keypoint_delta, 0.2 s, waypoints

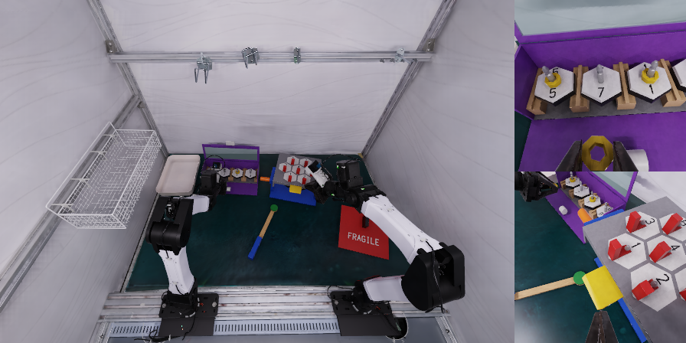R 197 659 496, -61 58 54, 66 0 75, 0. L -189 797 637, 6 52 85, 99 7 -11, 22. Camera 887, 0 75 66, 100 0 0

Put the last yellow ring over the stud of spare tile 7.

R500500500503500503497500497 L501488526499464518508470515
